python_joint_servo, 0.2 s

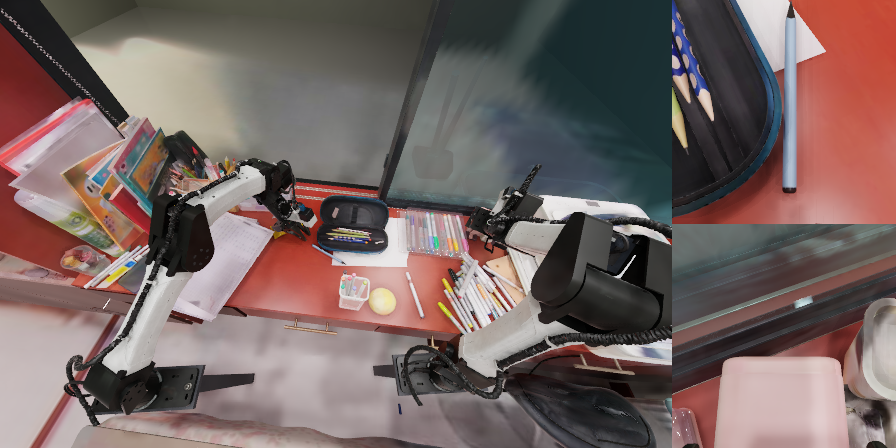R joints -32 105 54 8 -1 -1, 395 -580 65, 63 -38 -68, -52 -85 1, 68. L joints -28 153 135 -79 46 98, 370 -3 38, -41 -59 -69, -83 55 3, 20. Camera 17 -62 637, 55 -6 -83, -5 -100 4
right.servo_j([-0.567, 1.838, 0.944, 0.145, -0.013, -0.021])
right.gripper.move(0.068)
left.servo_j([-0.488, 2.668, 2.357, -1.381, 0.798, 1.709])
left.gripper.move(0.020)

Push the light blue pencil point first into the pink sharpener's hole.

left.servo_j([-0.477, 2.670, 2.404, -1.453, 0.861, 1.749])
